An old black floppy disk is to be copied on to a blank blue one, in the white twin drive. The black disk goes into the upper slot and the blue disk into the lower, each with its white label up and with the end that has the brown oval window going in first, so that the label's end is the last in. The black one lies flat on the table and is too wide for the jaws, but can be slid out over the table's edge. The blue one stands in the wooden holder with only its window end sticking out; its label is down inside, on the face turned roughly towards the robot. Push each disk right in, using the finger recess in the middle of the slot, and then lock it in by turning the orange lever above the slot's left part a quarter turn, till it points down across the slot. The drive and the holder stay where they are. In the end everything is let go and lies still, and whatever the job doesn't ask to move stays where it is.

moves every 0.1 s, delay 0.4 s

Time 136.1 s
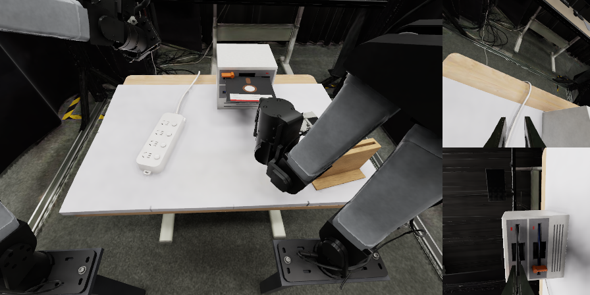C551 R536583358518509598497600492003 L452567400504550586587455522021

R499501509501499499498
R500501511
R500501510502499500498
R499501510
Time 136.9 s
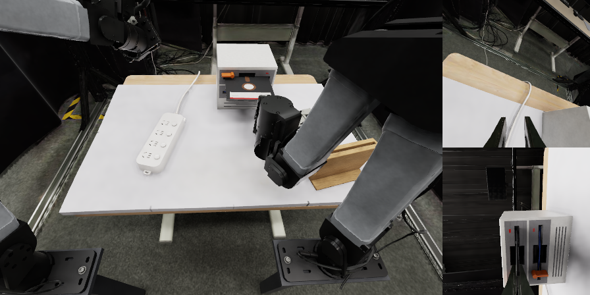C551 R536584362517507598498600493003 L452567400504550586587455522021

R499501509
R499501510
R499501509501499500498
R499501509
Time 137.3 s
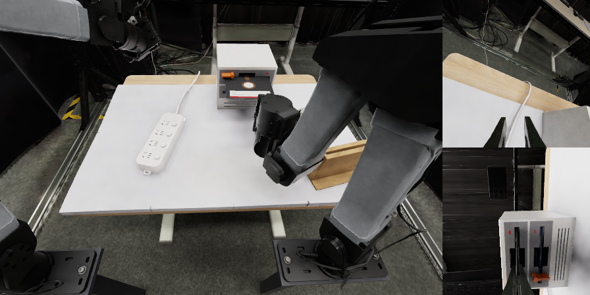C551 R536585364517506598498600494003 L452567400504550586587455522021

R499501509502499500498
R499501508
R499501509
R499500509
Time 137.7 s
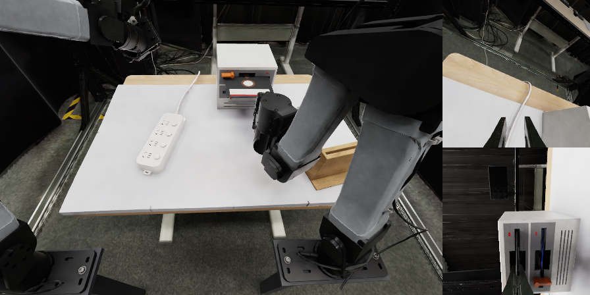C551 R536585367517505598499600495003 L452567400504550586587455522021

R499500508
R499500509
R499500510501499500498
R498500509
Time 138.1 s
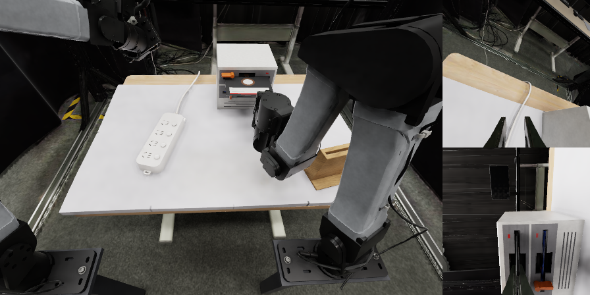C551 R536585369516504599498600497003 L452567400504550586587455522021

R498500509
R498500509
R499500509
R499499509
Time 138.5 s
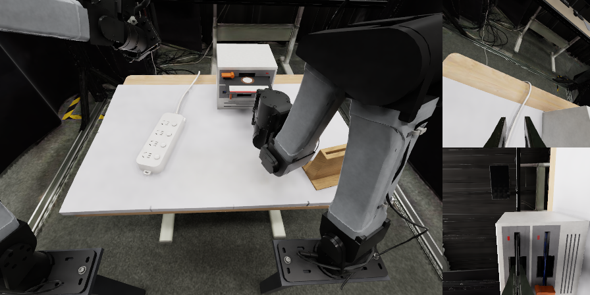C551 R536585371516503599498600497003 L452567400504550586587455522021

R499499510
R498500509
R498500510
R499500510
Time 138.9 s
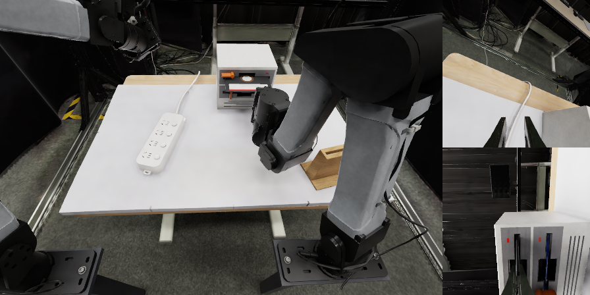C551 R535585374516503599498600497003 L452567400504550586587455522021

R499500509
R499500509
R499500510
R499500509501499501498
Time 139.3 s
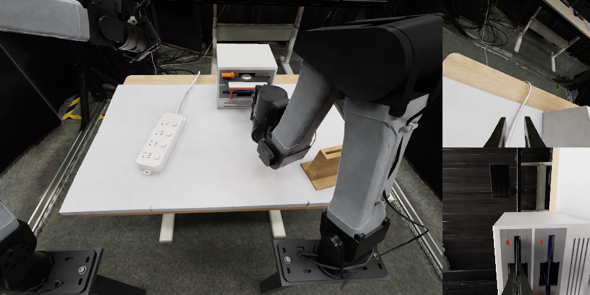C551 R535585376516503599499600497003 L452567400504550586587455522021

R499500506
R499500504
R499500502
R499500502
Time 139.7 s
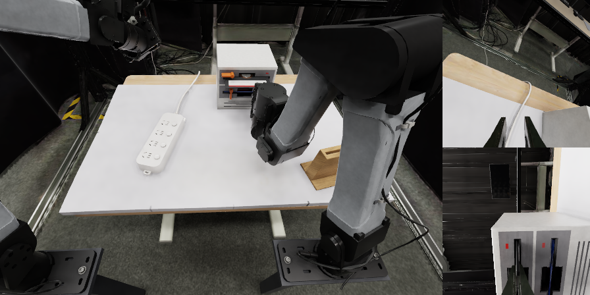C551 R535585379516503599499600497003 L452567400504550586587455522021

R499500502
R499500502
R499500502
R499500502
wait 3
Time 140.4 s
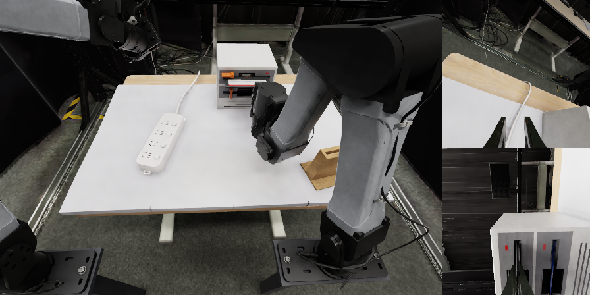C551 R535586379515502599498600498003 L452567400504550586587455522021

hold
R499500500500500500520 L511502496502501502478
R499500500500500500520 L522503491504502504478
R497501494500500499514 L533507484506503507495
R494503487 L536510479506503510500
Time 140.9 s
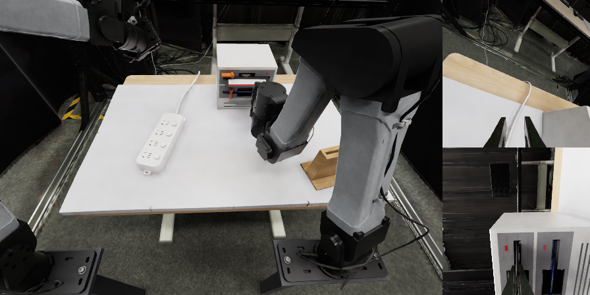C551 R535586380515502599498600498003 L452567400504550586587455522021

R494506484498500498500 L528507481505501510500
R501503476496501497500 L525504481506500511500
R510498469496501497500 L525502481508500511500
R514491469498502498500 L523504481507500511500
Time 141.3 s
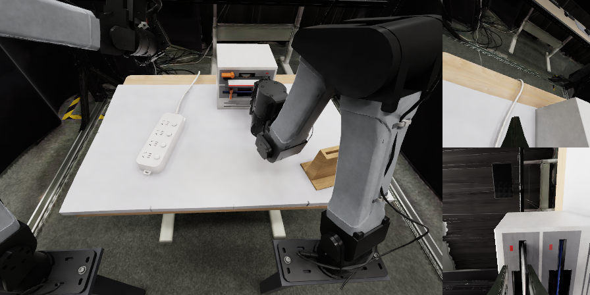C551 R535584380515500599496600501021 L461568397508545589588455515000

R523487475498502498500 L522506481506499511500
R533486481498502498500 L519507483507499511500
R540480484 L521509482507499511500
R533480488 L513514486503498511500
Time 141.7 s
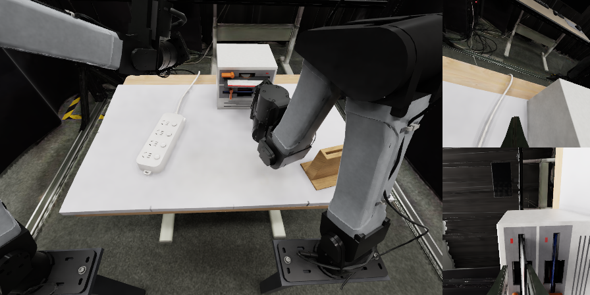C551 R535583375514501599497600499021 L474569391509539592592461508000

R529487491 L513517486502498511500
R529498493497497497500 L516517486504499511500
R536495494497497497500 L522518482505500511500
R522497494497496498500 L515519485502499511500
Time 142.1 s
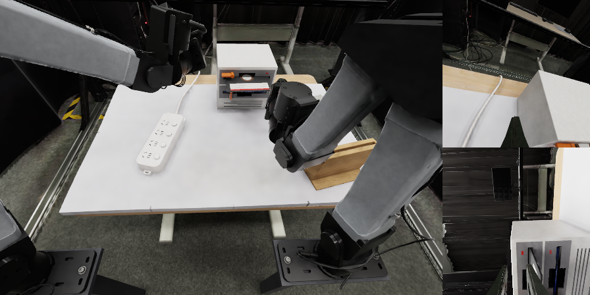C551 R545578370517501599496600500022 L483568386509530595594467501000

R519496494498494498500 L514520485502499511500
R524496495497495498500 L516517485504499510500
R533493495497496498500 L522518482505499511500
R518492496499495498500 L516520485502499511500
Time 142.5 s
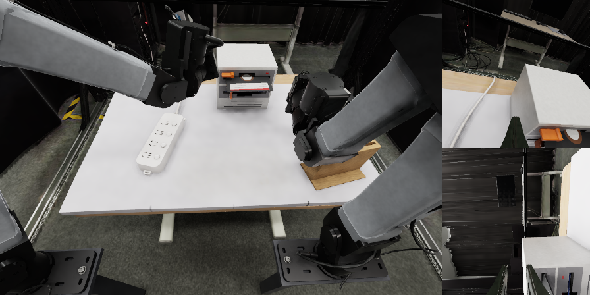C551 R558573371520500598496600501022 L492569381510525596596472497000

R516488496501495498500 L515520485503499511500
R521485495500495498500 L516517485505499510500
R531480492501497498500 L522520481505499511500
R518481494502496498500 L516521485502499511500
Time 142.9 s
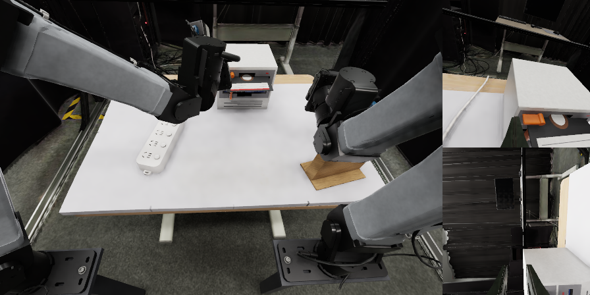C551 R569571370519502598496600498022 L500571376511519598597478494000

R502488498502495498500 L517521485503499511500
R494496499500495498500 L521516484506499510500
R495498499499497498500 L523517484506500510500
R498498499 L529520482505501511500
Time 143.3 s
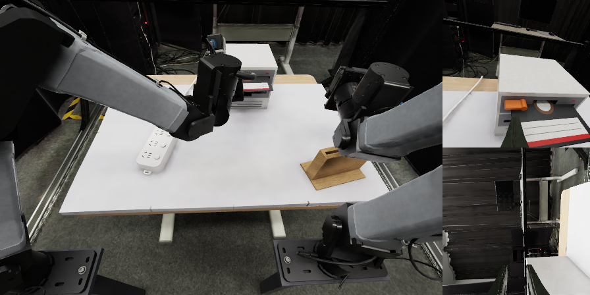C551 R580568368519502598496600498022 L508574371512514598598484490000

R499497498 L527515486506500509500
R499496498 L524512489506499508500
R500496498 L514509499504499507500
R500496498 L506506508502498505500
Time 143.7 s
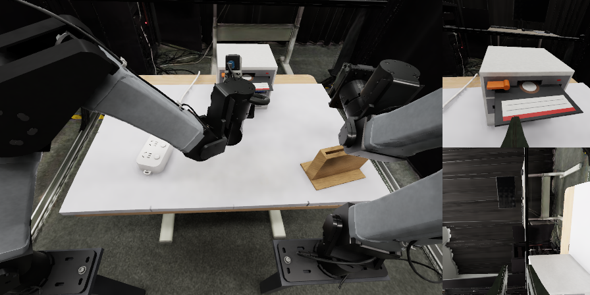C551 R580567368515502599496600498022 L515580365514509599599492487000

R500496498 L502502514502498503500
R500496498 L502501516
R500496498 L499503514
R500496498 L499504514
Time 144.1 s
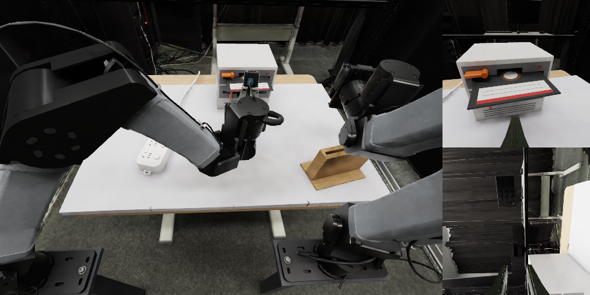C551 R579567368515502599496600498022 L523584361515506599599500485000

R500498499 L500503513
L501504513
L501504513
L502505513
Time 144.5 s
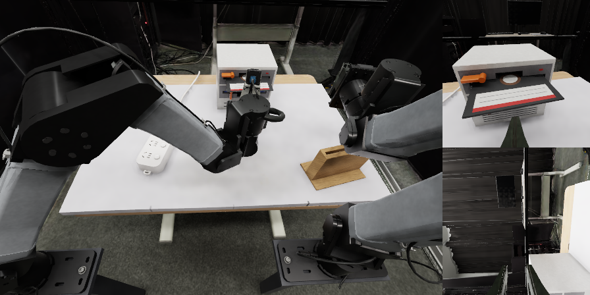C551 R579566368514502599496600499022 L523584364514504599599501486000

L502506514
L502506511
L502506508
L502505506
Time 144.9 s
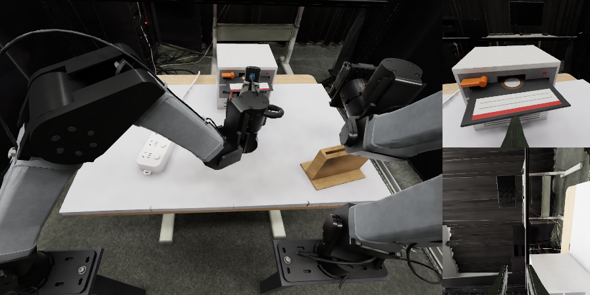C551 R579566368514502599496600499022 L523584367513504599599500487000

L502504505
L501504505
L501503504
L501503504
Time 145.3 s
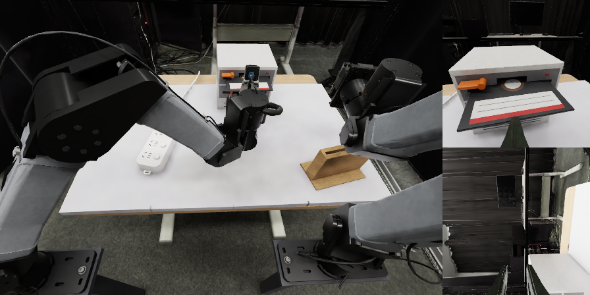C551 R579566368514502599497600498022 L523584369513504599599500487000

L500503504
L500503504
L500503504
L500503503
L500503503
L500503503
L500502502
L500503502
L500502502
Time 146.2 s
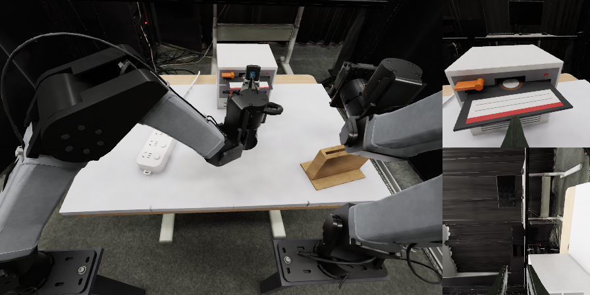C551 R579566368514502599498600498022 L523585369513504599599501487000

L500502502
L500502502
L500502502
L500502502
L500502502
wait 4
L501499501
L502499502
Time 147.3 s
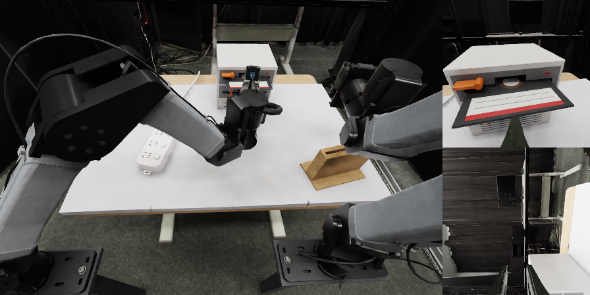C551 R579566368514502599498600498022 L523585370513504599599502487000

L502498505
L501498507500499499500
L500498508
L499499508
L499499506
L499500506
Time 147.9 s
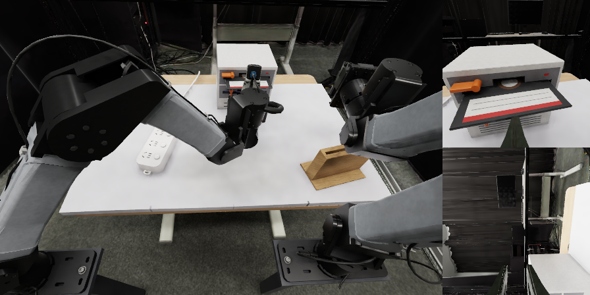C551 R579566368514502599498600498022 L524585371513504599599502487000

L499500507
L500500506
L499500507
L500500507
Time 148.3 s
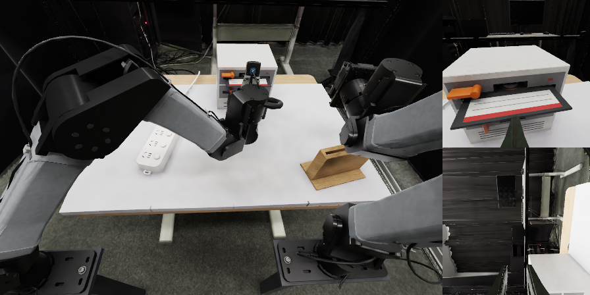C551 R579566368514502599498600498022 L523584374512504599599502488000

L500500506
L500500506
L500500507
L500500506
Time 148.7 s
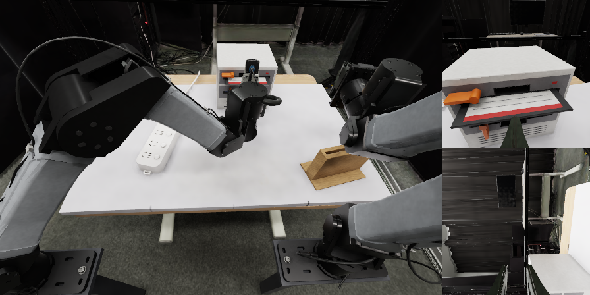C551 R579566368514502599498600498022 L523584376512504599599501488000

L499500507
L499500507
L499500506
L499500506
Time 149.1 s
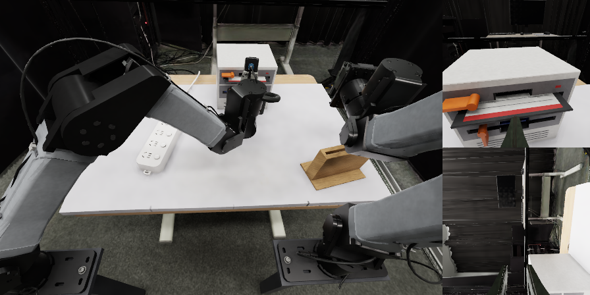C551 R579566368514502599498600498022 L523584378512504599599501488000

L500500507
L500500506
L500500507
L500500507
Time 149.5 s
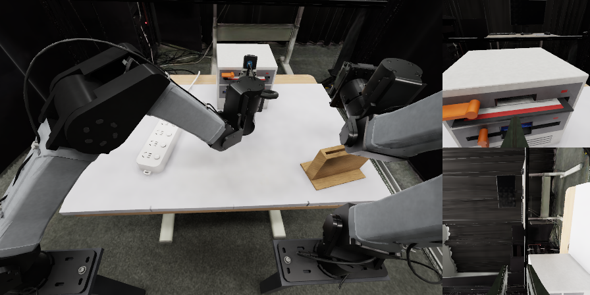C551 R579566368514502599498600498022 L522584380512504599599501488000

L500500506
L499500506
L499500507
L499500506
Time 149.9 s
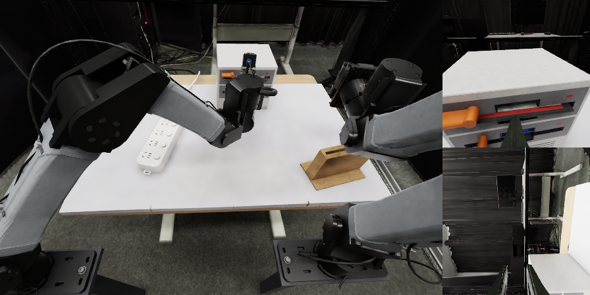C551 R579566368514502599498600498022 L522584383512504599599501488000

L499500507
L499501508
L500500500
L500500500
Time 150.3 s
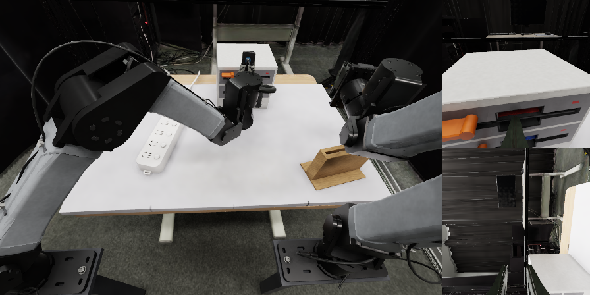C551 R579566368514502599498600498022 L522584385512504599599501488000

hold
hold
L499500494
L499500487
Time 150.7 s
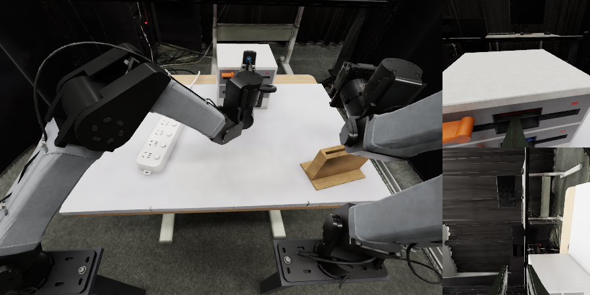C551 R579566368514502599498600498022 L523584385513504599599501487000

L495495479500501500500
L491490472499503501500
L481471476500506500500
L477447482502510496500
L471438487503513494500
L465444490503513495500
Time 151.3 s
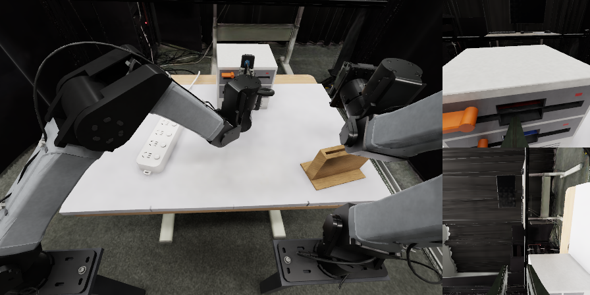C551 R579566368514502599498600498022 L521588383513507599599503487000

L473466497502511497500
L487483499501509498500
L497494499501507499500
L499495495501505499500
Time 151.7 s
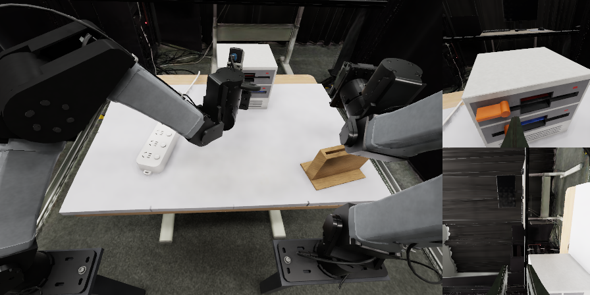C551 R579566368514502599498600498022 L512579378521508597598503479000

L498496497501503499500
L498499499
L497501501
L497502502
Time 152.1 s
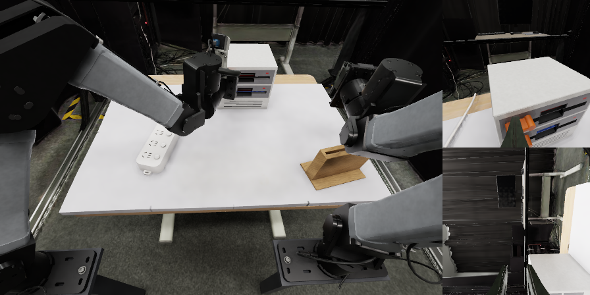C551 R579566368514502599498600498022 L507575381527507596596502472000

L498503502
L500503501
hold
L501498499
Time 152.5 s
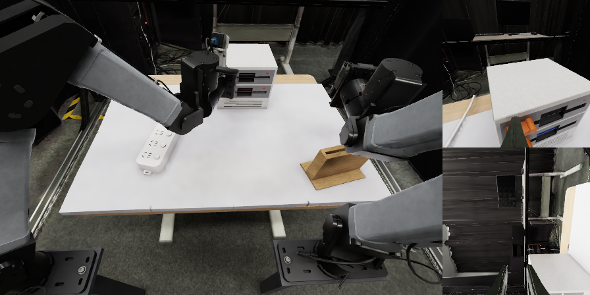C551 R579566368514502599498600498022 L507574381529507596596501471000

L501497499
L501497499
L501497498
L501496499
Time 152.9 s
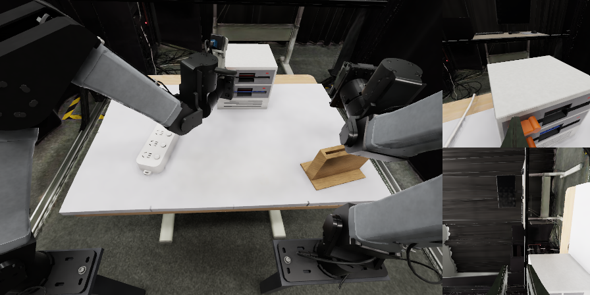C551 R579566368514502599498600498022 L506576382529508595596502471000

L501498499
L501498498
L501498498
L501498498
L500498498
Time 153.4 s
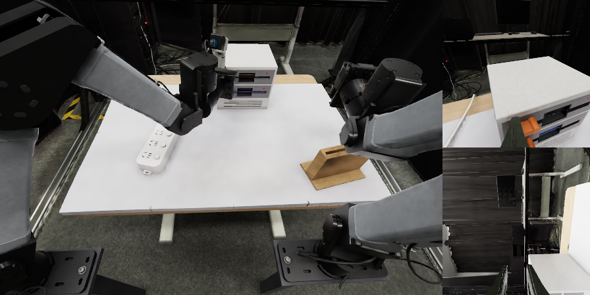C551 R579566368514502599498600498022 L506576382529507595596501471000

L501498499
L500499498
L500499498
L500499498
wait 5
L500503498
L500506498
L500511498
L500518498
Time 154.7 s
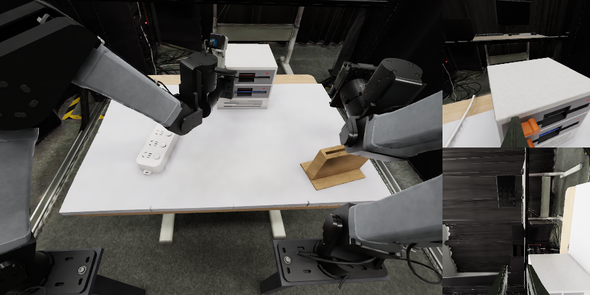C551 R579566368514502599498600498022 L506575382529506595596501471000

L500525497498501502500
L500530497497501503500
L502530496497501503500
L504527496497500503500
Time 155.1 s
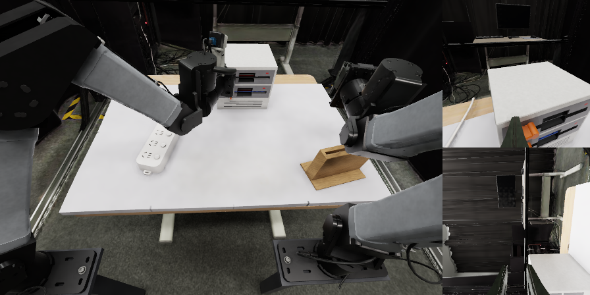C551 R579566368514502599498600498022 L506574382529503596596500471000

L506524496497500503500
L507522497497500503500
L507518497
L509512497
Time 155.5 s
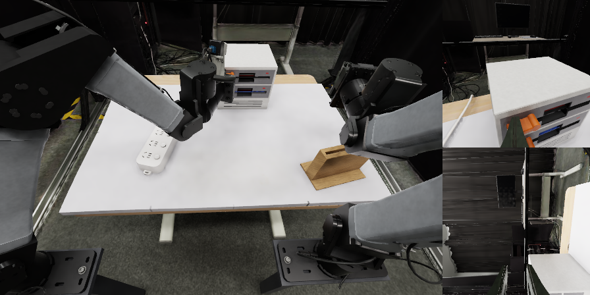C551 R579566368514502599498600498022 L506578382530503595595500470000

L511508497
L512505498
L514504498
L515503498
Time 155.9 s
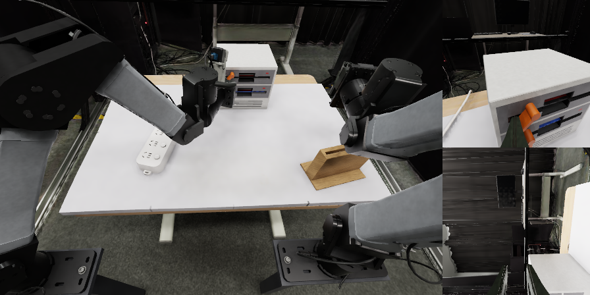C551 R579566368514502599498600498022 L507582382530506595595501470000

L515502498
L512501498
L510501498
L509501498
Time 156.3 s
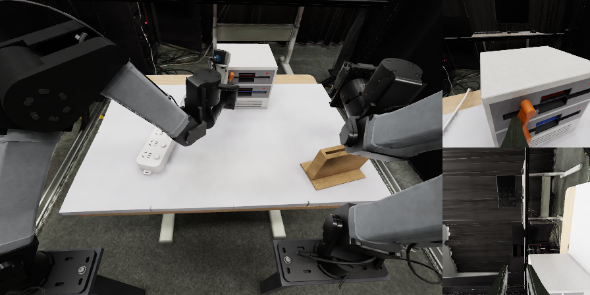C551 R579566368514502599498600498022 L509584382530506595595501470000

L509501498
L509501498
L509501498
L509501498
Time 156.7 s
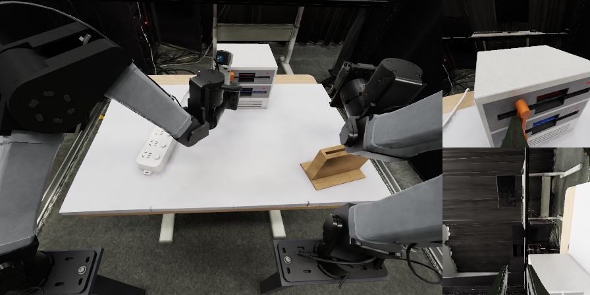C551 R579566368514502599498600498022 L510584382529506595596501471000

L509500498
L508499498
L507499497
L507499497
L508499497500503499500
L507499497
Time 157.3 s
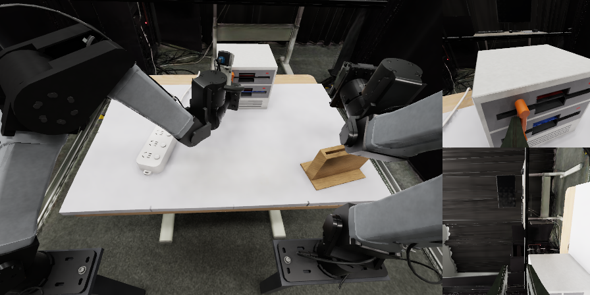C551 R579566368514502599498600498022 L510584382527507596596502473000

L507499497
L507499497
L507499497
L507499497
L507499497
L507499497
L507499497
L507499497
L507499498
L502497496500503499500
L497496495500503499500
L494488486500504499500
L490480477500504499500
L485469471
L476458474
L456460487502494498500
L443468496501492499500
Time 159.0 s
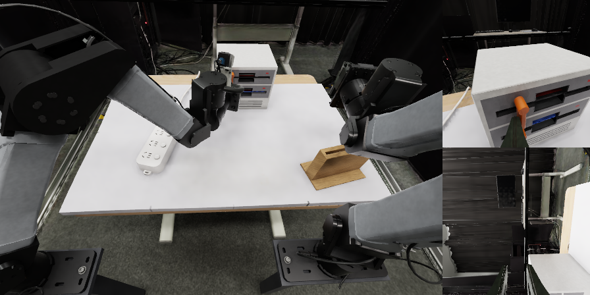C551 R579566368514502599498600498022 L510585380529508595596502471000

L442479501500492500500
L437483503500492501500
L436485502500492501500
L439486499500493501500
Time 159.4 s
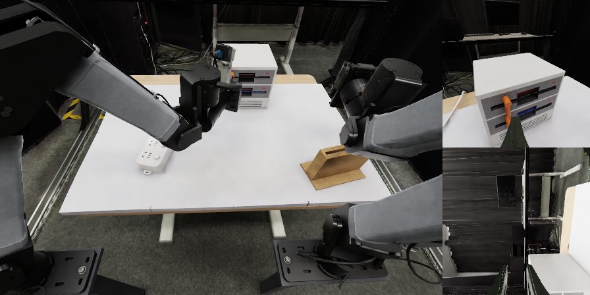C551 R579566368514502599498600498022 L510575370537506593593501463000

L451488501500493501500
L456492500500493501500
L457495499500493501500
L456497498500492501500
